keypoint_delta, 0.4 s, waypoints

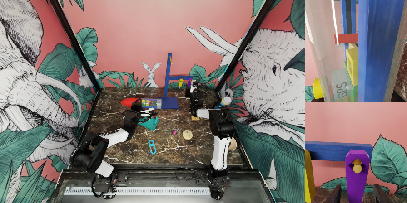R 289 681 706, -7 -8 99, 100 -4 6, 46. L -85 680 523, 21 9 97, 8 99 -11, 71. Camera 886, 0 78 62, 100 0 0

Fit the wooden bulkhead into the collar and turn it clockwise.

R500502464499501500508500498 L500500500497460504503541496
